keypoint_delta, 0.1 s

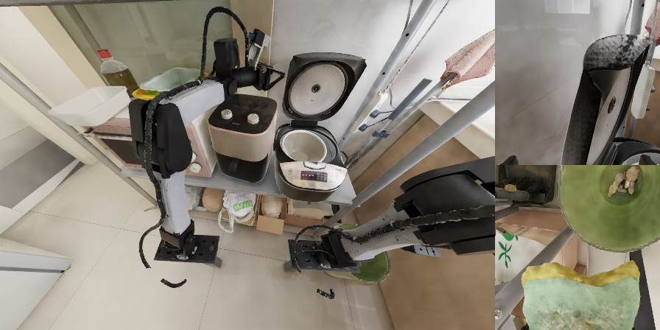R 488 528 127, 1 96 28, -16 28 -95, 53. L 96 167 574, 92 1 38, 38 -1 -92, 78. Camera 557, -2 76 65, 100 3 0

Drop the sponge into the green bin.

R510537495498502485510492534 L500500500502500496498500504
